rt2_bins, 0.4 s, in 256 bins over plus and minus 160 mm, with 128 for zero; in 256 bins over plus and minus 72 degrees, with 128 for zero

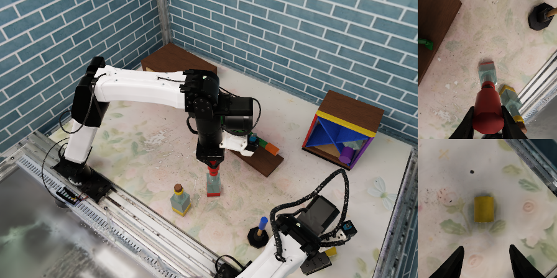R 174 -380 63, 36 -30 -88, -64 -77 1, 58. L 202 -59 175, 4 -8 -100, -87 -49 0, 33. Camera -164 -296 817, 51 35 -78, 57 -82 0

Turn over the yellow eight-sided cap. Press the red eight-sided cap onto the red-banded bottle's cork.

0 128 128 128 128 129 128 95 128 128 128 128 128 128 214
